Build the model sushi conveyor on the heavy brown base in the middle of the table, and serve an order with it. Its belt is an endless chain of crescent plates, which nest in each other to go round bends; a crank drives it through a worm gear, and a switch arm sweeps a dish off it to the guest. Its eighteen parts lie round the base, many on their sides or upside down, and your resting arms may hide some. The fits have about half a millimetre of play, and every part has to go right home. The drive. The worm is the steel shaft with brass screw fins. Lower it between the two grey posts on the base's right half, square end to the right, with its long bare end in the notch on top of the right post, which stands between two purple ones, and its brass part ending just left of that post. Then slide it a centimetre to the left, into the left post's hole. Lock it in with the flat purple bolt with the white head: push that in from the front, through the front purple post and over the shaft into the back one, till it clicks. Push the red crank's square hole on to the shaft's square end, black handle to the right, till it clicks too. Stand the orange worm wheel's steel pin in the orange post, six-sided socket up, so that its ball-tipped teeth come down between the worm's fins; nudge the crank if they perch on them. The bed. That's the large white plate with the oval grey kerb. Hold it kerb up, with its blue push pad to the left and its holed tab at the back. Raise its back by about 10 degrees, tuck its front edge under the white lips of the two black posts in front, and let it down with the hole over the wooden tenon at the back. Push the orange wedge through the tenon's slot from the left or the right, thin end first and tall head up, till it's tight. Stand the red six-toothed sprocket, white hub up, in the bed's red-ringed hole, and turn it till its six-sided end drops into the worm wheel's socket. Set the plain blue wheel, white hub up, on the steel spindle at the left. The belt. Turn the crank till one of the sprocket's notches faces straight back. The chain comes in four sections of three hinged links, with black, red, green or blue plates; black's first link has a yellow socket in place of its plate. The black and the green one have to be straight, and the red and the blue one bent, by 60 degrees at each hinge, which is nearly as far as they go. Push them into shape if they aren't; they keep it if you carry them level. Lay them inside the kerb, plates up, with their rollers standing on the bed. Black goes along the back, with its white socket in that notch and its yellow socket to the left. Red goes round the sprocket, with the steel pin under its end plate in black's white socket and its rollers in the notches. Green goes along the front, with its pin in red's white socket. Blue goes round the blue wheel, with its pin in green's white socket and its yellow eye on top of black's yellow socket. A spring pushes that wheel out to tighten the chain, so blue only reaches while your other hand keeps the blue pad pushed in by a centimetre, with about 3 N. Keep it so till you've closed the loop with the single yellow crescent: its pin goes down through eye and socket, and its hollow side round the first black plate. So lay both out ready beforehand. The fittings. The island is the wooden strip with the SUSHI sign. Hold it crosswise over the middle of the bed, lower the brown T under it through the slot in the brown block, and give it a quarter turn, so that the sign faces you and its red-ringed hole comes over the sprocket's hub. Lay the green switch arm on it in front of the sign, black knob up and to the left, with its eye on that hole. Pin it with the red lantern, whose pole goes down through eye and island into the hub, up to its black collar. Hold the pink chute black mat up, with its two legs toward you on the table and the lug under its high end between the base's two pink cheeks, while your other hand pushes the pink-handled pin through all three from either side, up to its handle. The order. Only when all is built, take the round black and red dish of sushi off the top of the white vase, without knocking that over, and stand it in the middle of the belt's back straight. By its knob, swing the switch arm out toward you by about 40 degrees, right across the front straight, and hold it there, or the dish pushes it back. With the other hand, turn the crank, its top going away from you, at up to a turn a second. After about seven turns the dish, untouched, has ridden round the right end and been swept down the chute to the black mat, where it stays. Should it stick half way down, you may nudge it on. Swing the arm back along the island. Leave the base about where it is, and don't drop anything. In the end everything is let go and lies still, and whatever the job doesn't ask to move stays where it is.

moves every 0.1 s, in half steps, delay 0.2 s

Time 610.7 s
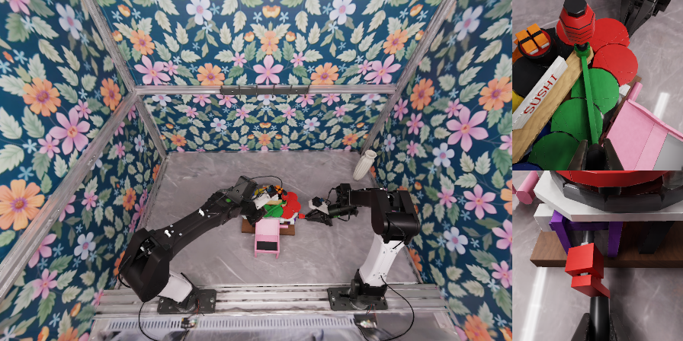C550 R556712362415552504508506600015 L509680355557577530545501411014

R485450450506498503500
R485430468
R487416487
R488420519501498506500
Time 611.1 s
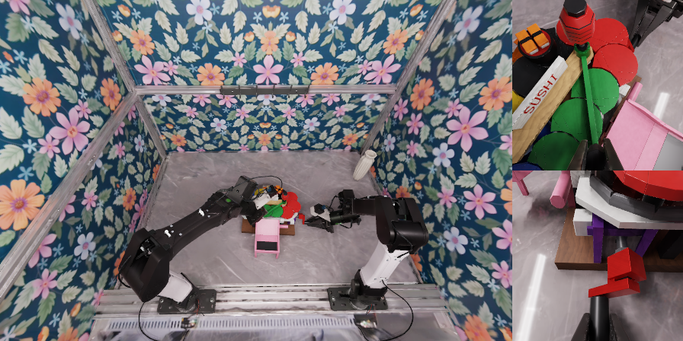C550 R556708356416554506508501600015 L508680355557577530545501411014

R489426545503498508500
R489448567507498511500
R488470587515498512500
R488502593523498513500
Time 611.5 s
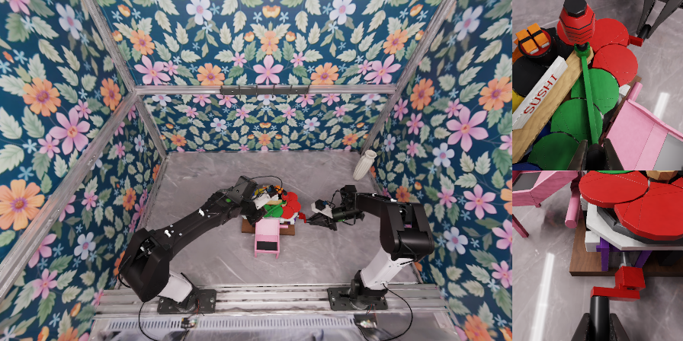C550 R556701356417556500508511599015 L509680355557577530545501411014

R489520601535500512500
R490530593547502511500
R489528583555502510500
R486506539547502513500
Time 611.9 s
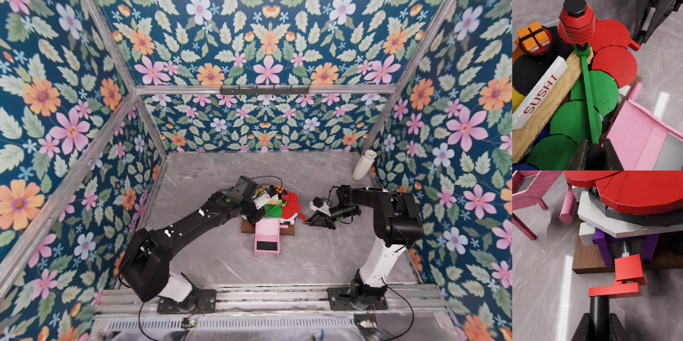C550 R556710358417556494506520598015 L509680355557577530545501411014

R484502480525502513500
R483486450515500510500
R484468444512498503500
R485444456506498503500
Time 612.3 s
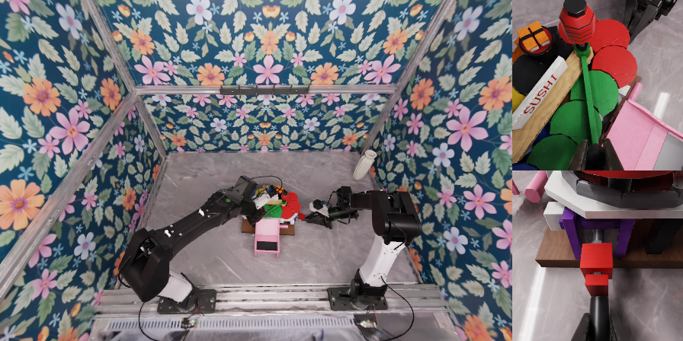C550 R556712360415552505508503600015 L509680355557577530545501411014

R485426468
R488420497
R488418521501498508500
R488436551503498508500
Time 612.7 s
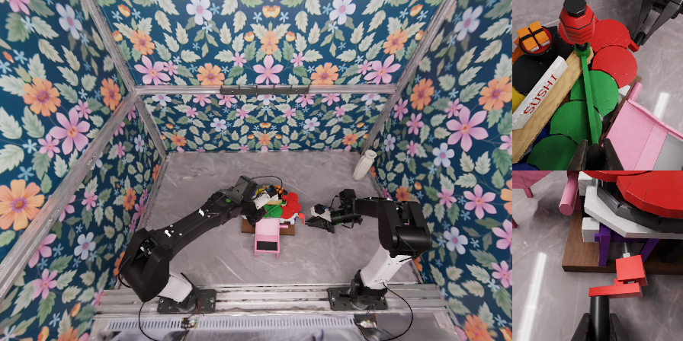C550 R556705355416554506508501600015 L509680355557577530545501411014

R490450571507498509500
R489482585515498512500
R489506597523498511500
R490528593535500510500
